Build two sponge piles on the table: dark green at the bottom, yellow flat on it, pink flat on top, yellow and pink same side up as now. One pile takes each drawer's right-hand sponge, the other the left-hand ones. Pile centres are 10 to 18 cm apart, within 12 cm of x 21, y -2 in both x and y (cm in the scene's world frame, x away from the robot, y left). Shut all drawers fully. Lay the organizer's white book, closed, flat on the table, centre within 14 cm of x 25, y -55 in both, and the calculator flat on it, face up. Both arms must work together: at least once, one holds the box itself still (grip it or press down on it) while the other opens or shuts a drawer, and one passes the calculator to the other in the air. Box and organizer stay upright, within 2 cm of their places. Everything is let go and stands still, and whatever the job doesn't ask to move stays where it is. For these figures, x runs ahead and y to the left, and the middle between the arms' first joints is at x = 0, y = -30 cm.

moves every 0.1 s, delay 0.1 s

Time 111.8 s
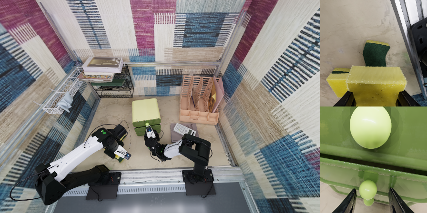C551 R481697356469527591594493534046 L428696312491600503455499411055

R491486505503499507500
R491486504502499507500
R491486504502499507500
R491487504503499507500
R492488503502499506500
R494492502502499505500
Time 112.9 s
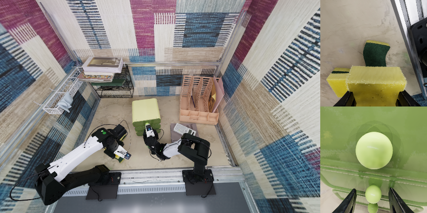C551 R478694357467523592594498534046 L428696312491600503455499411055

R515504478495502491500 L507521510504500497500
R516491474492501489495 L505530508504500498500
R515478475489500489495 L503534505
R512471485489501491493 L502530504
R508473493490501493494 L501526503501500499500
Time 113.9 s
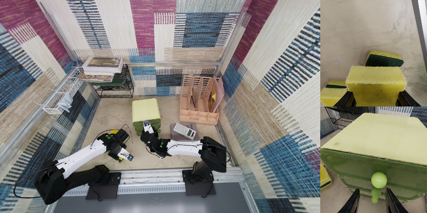C551 R478678353467535587593497537036 L430711314494600507456504410055

R501494504 L498512498
R501495505500501500500 L496512496497501502500
R502496506 L495513494496501502500
R504499506500502499500 L494513492496501503500
R504502507 L494513492496501503500
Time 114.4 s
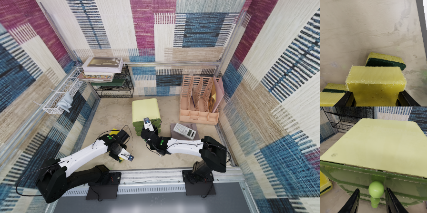C551 R478676356467534588593499536036 L429713314493600507456503410055

R502502504 L495510493496501502500
R501502501 L496508495497501502500
L497507495497501502500
R501501499 L497507495497501502500
R501501499 L496507495497501502500
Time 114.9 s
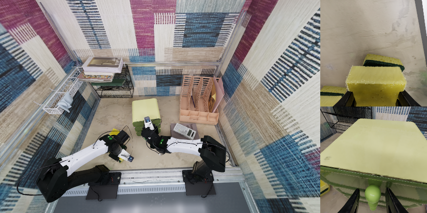C551 R479676357467534588594499535036 L429715313493600505456502410055

R501501499 L496506495
R501501499 L497505496
R501502499 L498503498
R502502499
R502502499
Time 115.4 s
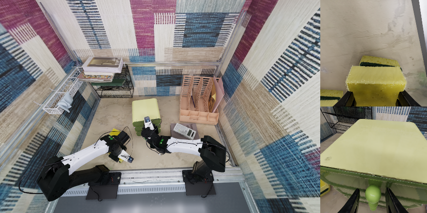C551 R479676357467534588594499535036 L428716312491600503456499410055

R502502499
R502501500
hold
hold
hold
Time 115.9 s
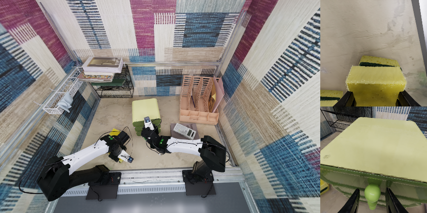C551 R479676357468535588594498535036 L428716312491600503455499410055

hold
R500499500500501500495 L500500500500500500530
R500499500500501501495 L500500500500500500530
R501499500500501501494 L500500500500500500517
R501499501500501501494
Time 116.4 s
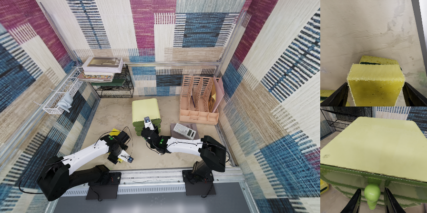C551 R479676357468535588594498535031 L428716312491600503456499410083

R501499500500501501494
R500499500500500501494
R500499500500500501494
R500499500500500501494
R500499500500500500495
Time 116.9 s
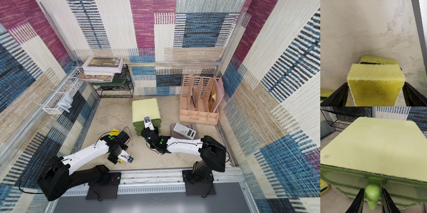C551 R479676357468535588594498535023 L428716312491600503456499410083

R500499500500500500495
R506500492500503500507 L497487494498500501500
R513501484501506500500 L493475489496500503500
R517502472501507499500 L495466492497501502500
R520502462501507499500 L498463497499502501500
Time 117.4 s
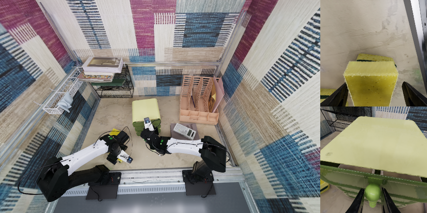C551 R479676354469535588594498534023 L427713311490599501456497411083

R521502459501506499500 L500465500501505500500
R521502460501505499500 L501466501501508500500
R520502464501505499500 L504463505503512499500
R519501466502505499500 L507461508505514498500
R517501469502504499500 L509460510506516498500
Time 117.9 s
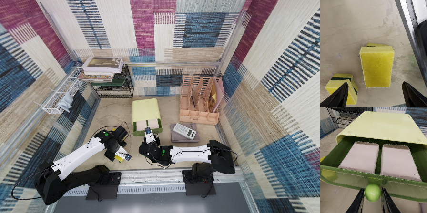C551 R482676337469536588594498534023 L429701314492600505450501413083

R516501471502504499500 L510459510507517497500
R515500474502503500500 L511459511507517497500
R514500476501503499500 L511459511507517498500
R512499479 L513459511507517498500
R511499481501502499500 L514460512506517498500
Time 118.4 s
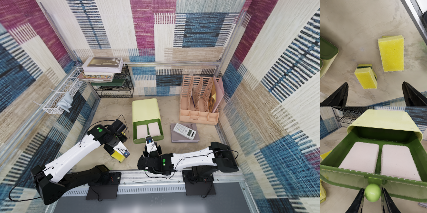C551 R484676325469535588594498534023 L433686320499599516435512425083

R506498484501501500500 L516462512506516498500
R501498485502500500500 L518464512506516498500
R500498490 L521467511505516498500
R500498494 L523470511505515498500
R500498497501500500524 L526475509504514498500
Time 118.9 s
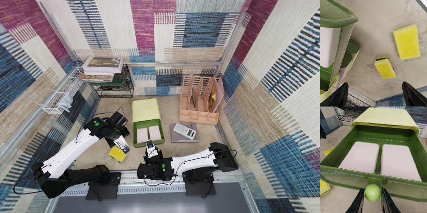C551 R485676319469535588594498534023 L440672327506597524423520440083

R499498498501500500524 L527480507503513498500
R500498499502500499514 L527484505502512498500
L527486504502512499500
R510497493502503498500 L528486502502512499500
R520496487502505498500 L528486501502511498500
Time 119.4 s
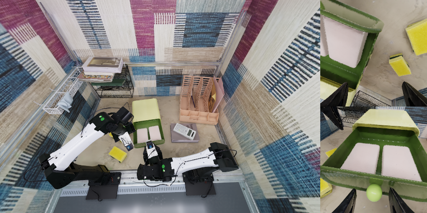C551 R485675318468534588594499534046 L450667331510596526414522453083

R517498480501504499500 L525488500502510498500
R514504477501504499500 L524489500502510499500
R509510478501503498500 L523490499502510499500
R507513479501502497500 L523490499502510499500
R507513483501502497500 L521491499502509499500
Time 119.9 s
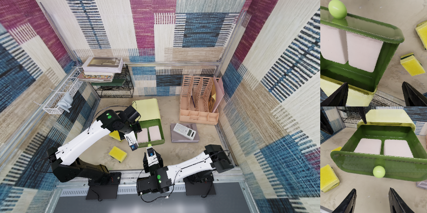C551 R486675308468534588594502533046 L460665332514596526409522465083

R506511485501502497500 L521491499501508499500
R507507492501502497500 L515493499501506499500
R507506493502502497500 L513495498501505499500
R506506493502501497500 L512495497500505499500
R505506493502501496500 L512495498500505499500
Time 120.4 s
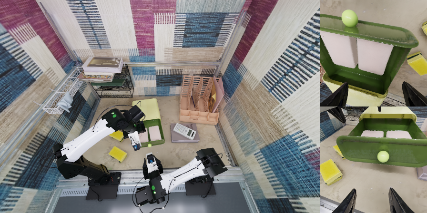C551 R485678301469534588595504532046 L465664332515596525406522472083

R504505495502500495500 L512495499500504499500
R504504496502500495500 L511496497500504499500
R503504496502499494500 L511495497500504499500
R503505496503499494500 L510495497500504498500
R505505499503500494500 L510495498500504499500
